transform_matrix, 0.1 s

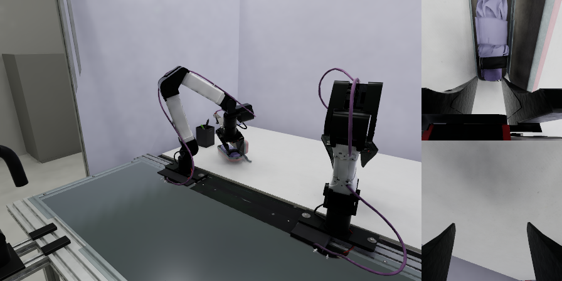R 214 -263 134, 40 21 -89, -66 74 -13, 93. L 221 220 60, 41 31 -86, 84 -49 22, 47. Camera -708 -440 511, 72 61 -34, 65 -76 0
right matrix: -0.634 -0.660 0.403 0.214 -0.639 0.741 0.207 -0.263 -0.436 -0.126 -0.891 0.134; gripper: 0.093
left matrix: 0.355 0.841 0.408 0.221 0.815 -0.492 0.305 0.220 0.458 0.224 -0.860 0.060; gripper: 0.047

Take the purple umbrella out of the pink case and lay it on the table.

right matrix: -0.634 -0.659 0.404 0.214 -0.639 0.741 0.207 -0.263 -0.436 -0.126 -0.891 0.134
left matrix: 0.324 0.841 0.434 0.230 0.812 -0.483 0.329 0.220 0.486 0.246 -0.839 0.049; gripper: 0.046
